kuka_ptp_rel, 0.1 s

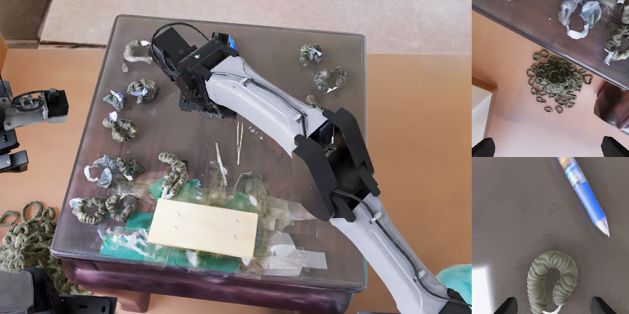R joints 48 151 140 -64 23 53, 424 62 39, 44 -9 -90, -15 -99 2, 62. L joints 14 80 71 -72 2 81, 253 372 158, 13 0 -99, -91 -39 -12, 92. Camera -88 -7 843, 44 3 -90, 5 -100 0

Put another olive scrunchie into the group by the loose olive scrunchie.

R: PTP_REL {A1 -0.12, A2 0.55, A3 0.14, A4 0.26, A5 0.00, A6 -0.03}
R: GRIP(62.8)
L: GRIP(92.0)
